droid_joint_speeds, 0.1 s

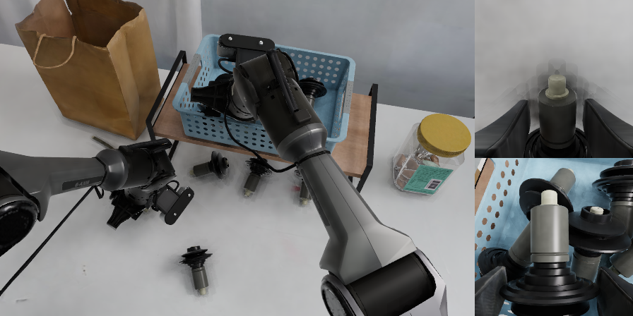R joints 22 129 -132 -6 63 27, 464 47 226, 51 28 -81, 25 -95 -18, 65. L joints -18 116 -65 30 52 61, 340 230 22, 12 39 -91, -96 29 -1, 41. Camera 22 -62 729, 55 13 -82, 24 -97 0

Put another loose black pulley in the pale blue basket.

[-0.01, -0.01, -0.03, 0.01, 0.05, -0.02, 0.24, 0.00, 0.00, 0.00, 0.00, 0.00, 0.00, 1.00]
